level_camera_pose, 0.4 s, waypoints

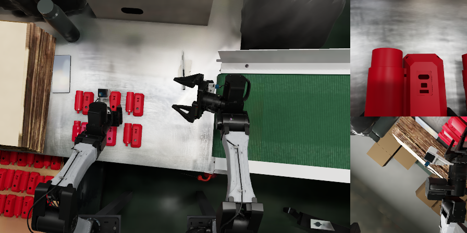R -5 838 175, -93 24 29, -7 66 -75, 94. L -265 1061 170, 2 79 61, 100 2 -6, 70. Camera 1083, -1 99 12, 100 1 0
R499709294407524529493566425094 L434765292502579561600502494070

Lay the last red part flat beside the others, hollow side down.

L432766292499579561600505495059
